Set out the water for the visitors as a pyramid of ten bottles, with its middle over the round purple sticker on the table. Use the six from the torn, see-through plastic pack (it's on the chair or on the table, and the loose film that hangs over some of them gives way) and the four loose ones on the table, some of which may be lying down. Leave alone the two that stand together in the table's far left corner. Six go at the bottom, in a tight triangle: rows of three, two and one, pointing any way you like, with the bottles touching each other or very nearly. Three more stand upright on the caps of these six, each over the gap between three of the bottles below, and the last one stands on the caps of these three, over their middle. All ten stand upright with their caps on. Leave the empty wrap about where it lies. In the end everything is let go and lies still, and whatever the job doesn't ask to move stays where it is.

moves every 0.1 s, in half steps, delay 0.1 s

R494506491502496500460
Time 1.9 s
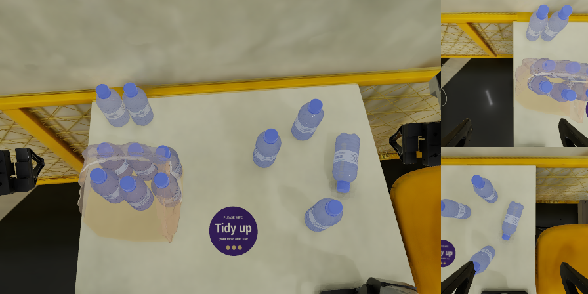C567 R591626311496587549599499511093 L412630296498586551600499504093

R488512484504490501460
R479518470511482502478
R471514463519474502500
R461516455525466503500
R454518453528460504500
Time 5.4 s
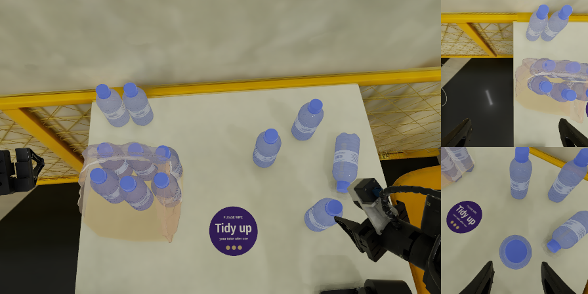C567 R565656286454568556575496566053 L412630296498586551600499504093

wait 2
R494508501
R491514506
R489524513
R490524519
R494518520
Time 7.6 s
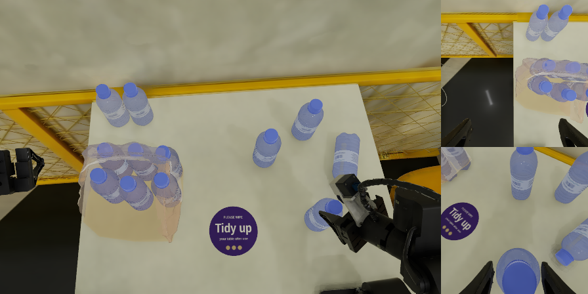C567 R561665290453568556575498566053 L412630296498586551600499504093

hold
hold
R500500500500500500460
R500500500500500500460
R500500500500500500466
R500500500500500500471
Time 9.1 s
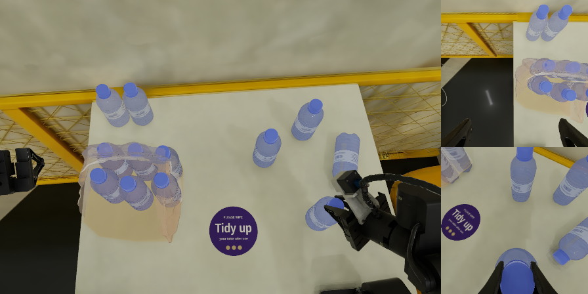C567 R559659290452568555574497567030 L412630296498586551600499504093

R431420487510478506490
R425446484507476505490
R423454485508478506490
R420454489510478508490
R417448496515480511490
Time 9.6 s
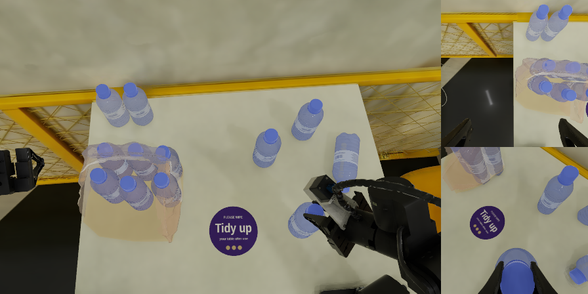C567 R545654285444572542559499581030 L412630296498586551600499504093

R412444501518480514490
R409442504520482516490
R406444503519484518490
R404442501519484520490
R406444503517490523490
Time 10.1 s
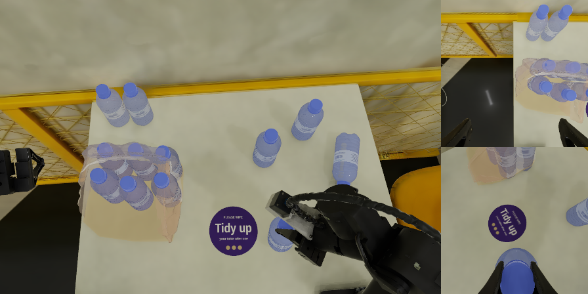C567 R530659279441576529543500590030 L412630296498586551600499504093

R415446505517494523490
R424446509517498523490
R442442515515502523490
R448444516515504523490
R452446513514504524490
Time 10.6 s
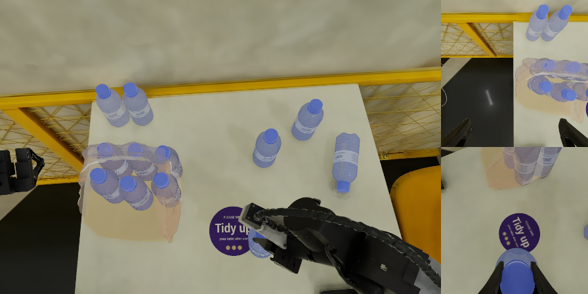C567 R520661276440576525537499593030 L412630296498586551600499504093

R451448511514502524490
R453452511511502522490
R457454510511502520490
R459458509511502520490
R459458509511502520490
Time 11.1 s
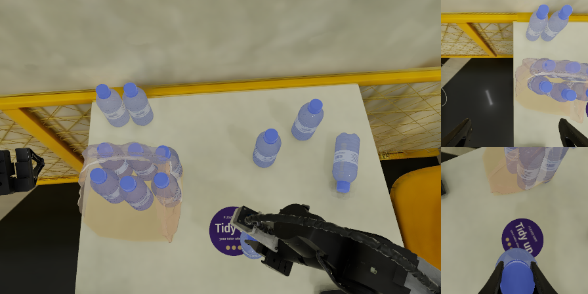C567 R516661275439575526537498593030 L412630296498586551600499504093

R459458509511502520490
R465458510511502520490
R470458513510502518490
R474456514510502518490
R476458514510502518490
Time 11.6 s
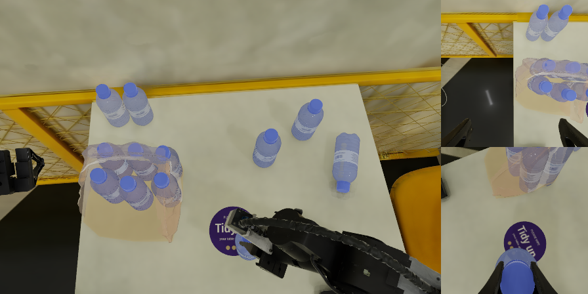C567 R513661274438574527537498593030 L412630296498586551600499504093

R476456512510502518490
R476456512510502518490
R478460511508502517490
R483464508507500515490
R487470507505500511490
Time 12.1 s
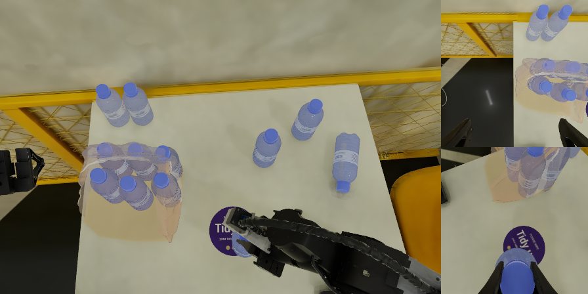C567 R512659275436571529538497592030 L412630296498586551600499504093

R493474504504500509490
R495482503
R497486503
R498492500
R498496500
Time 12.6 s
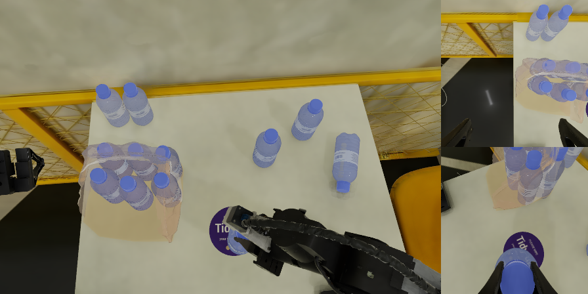C567 R511656276433568530538497592030 L412630296498586551600499504093

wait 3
R498506498
R496512499
R493524497
R493534495499500496490
R495540495
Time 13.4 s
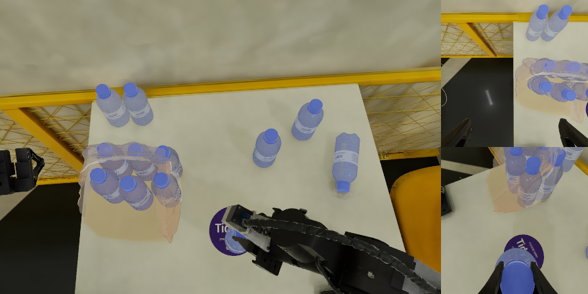C567 R510655276431566531539497592030 L412630296498586551600499504093

R499550496496500493490
R503554497496502491490
R505556495496502491490
R503554495496500493490
R503552495496500493490
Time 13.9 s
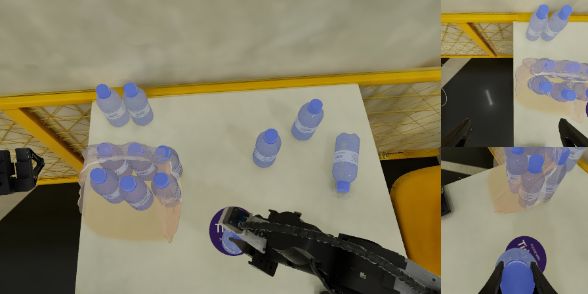C567 R509658275431566531539497592030 L412630296498586551600499504093

R503548497496500493490
R503540497496500493490
R505536495498500492490
R507534494498500492490
R507536494496500493490
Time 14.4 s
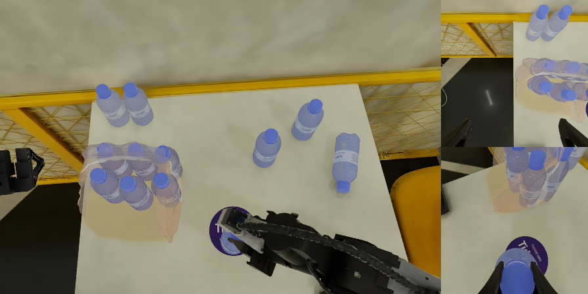C567 R508660275431565531539497592030 L412630296498586551600499504093

R509536496496500493490
R509532496496500493490
R505520497499500494490
R502506500
hold
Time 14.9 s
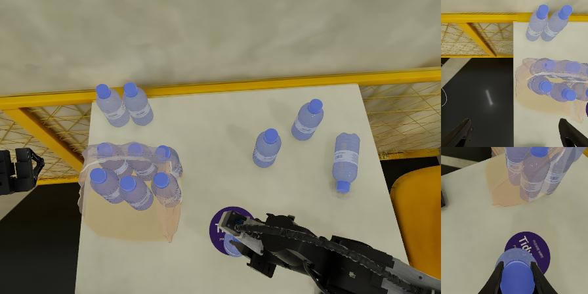C567 R509664275433568530539497592030 L412630296498586551600499504093

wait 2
R500500500500500500523
R500500500500500500523
R500500500500500500520
R507510496497500495500
R513514495496500491500
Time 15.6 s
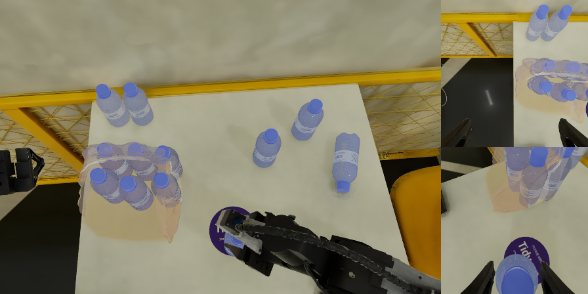C567 R507662276431565531539497592051 L412630296498586551600499504093

R513516493496500491500
R517506492496500491500
R517492492496500493500
R521468491
R521448491500502498500
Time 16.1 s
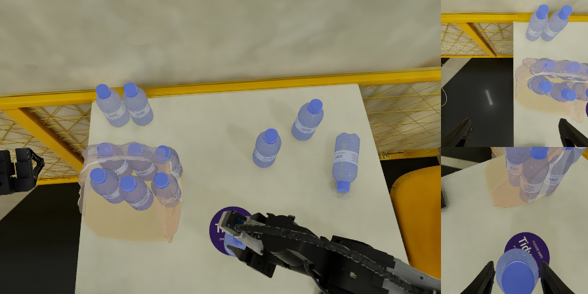C567 R509663275433568530539497592051 L412630296498586551600499504093

R526436496500508500500
R531434499497512497500
R539450520497520495500
R546462539496526493500
R552486558496528491500
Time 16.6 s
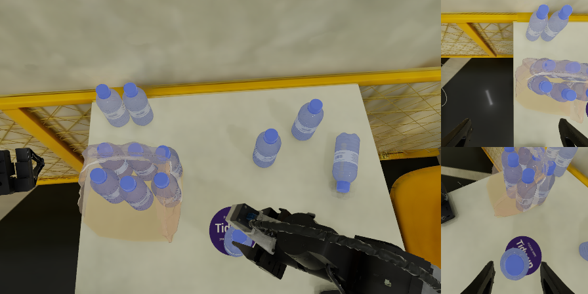C567 R512648276432564535543497590051 L412630296498586551600499504093

R555494570496530491500
R549500573496528493500
R543502570497524495500
R539504571497522495500
R536502570497522497500
